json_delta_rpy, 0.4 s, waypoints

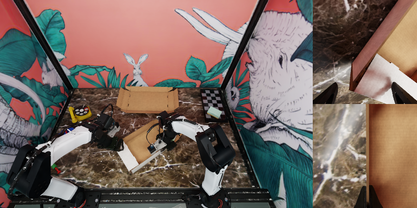R 234 -95 39, -18 28 -94, 81 59 2, 3. L 242 155 58, 9 -28 -96, -26 -93 25, 85. Camera -126 -58 870, 64 -1 -77, -1 -100 0

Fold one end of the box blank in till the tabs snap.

{"right": {"position": {"x": -0.1, "y": -0.2, "z": 0.0}, "rotation": {"roll": -0.1, "pitch": 0.0, "yaw": 0.0}, "grip": 0.00}, "left": {"position": {"x": -12.0, "y": 10.2, "z": -3.0}, "rotation": {"roll": 1.9, "pitch": 0.5, "yaw": 22.6}}}
